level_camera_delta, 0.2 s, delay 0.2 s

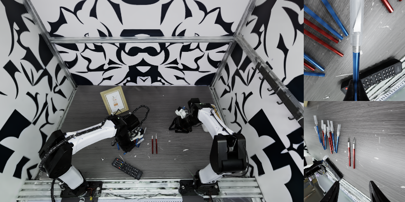R 134 756 396, -62 79 -1, 79 62 1, 46. L -121 806 298, 12 98 -13, 63 -17 -75, 7. Camera 885, 1 78 63, 100 -1 0

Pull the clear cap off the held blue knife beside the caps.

R491501500500500501501 L523500504486459485493
